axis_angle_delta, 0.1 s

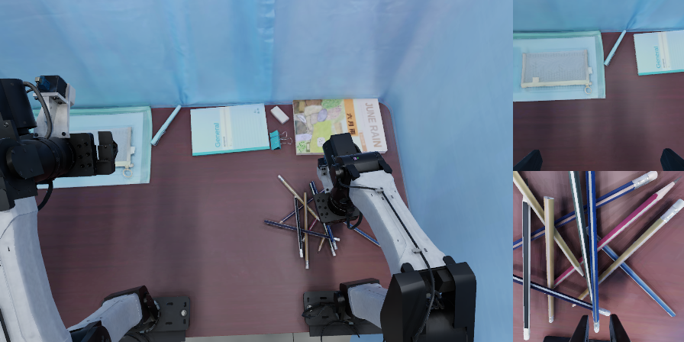R 196 -206 73, -10 -2 -99, 17 -99 0, 19. L 273 267 314, 50 -1 -87, -1 -100 1, 95. Camera 15 -13 867, 35 -2 -93, -4 -100 1

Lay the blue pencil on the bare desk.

right position: -0.9 -0.2 -0.1; rotation: -0.18 0.96 0.20 2.4; gripper: 1.8
